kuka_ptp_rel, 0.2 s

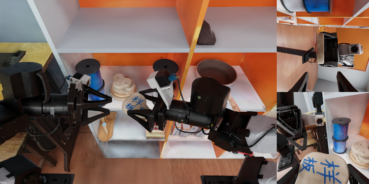R joints 51 62 22 29 -19 5, 181 -1 495, 34 92 -17, 92 -37 -15, 83. L joints -28 41 27 -8 50 -73, 156 83 515, 17 -95 -25, 6 -24 97, 51. Camera -93 -10 862, 65 2 -76, 1 -100 -1

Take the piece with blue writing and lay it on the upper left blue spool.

R: PTP_REL {A1 -0.17, A2 -0.10, A3 0.00, A4 -0.17, A5 -0.17, A6 -0.04}
R: GRIP(41.6)
L: PTP_REL {A1 0.25, A2 0.02, A3 -0.03, A4 -0.08, A5 0.24, A6 0.16}
L: GRIP(50.1)
